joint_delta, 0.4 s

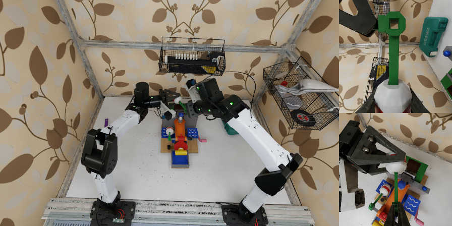R joints 40 98 114 -58 4 7, 363 -26 337, 60 42 -68, 53 -85 -6, 5. L joints -18 104 82 16 55 97, 441 21 311, 29 -95 -7, -1 7 -100, 40. Camera -128 51 879, 64 1 -77, 3 -100 1

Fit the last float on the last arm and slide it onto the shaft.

R501501501489502504495 L493493481518467491460
